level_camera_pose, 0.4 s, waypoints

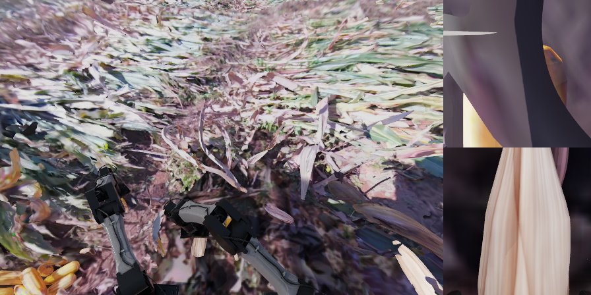R -110 942 381, 22 97 10, 97 -21 -7, 84. L -589 1014 606, -21 96 17, 64 0 77, 84. Camera 1023, -1 71 71, 100 1 0
R473735345522597510597479493084 L353754402479596517564500577084

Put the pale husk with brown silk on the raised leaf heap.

R473735345522597510597479493083 L353754399482597515564500577084
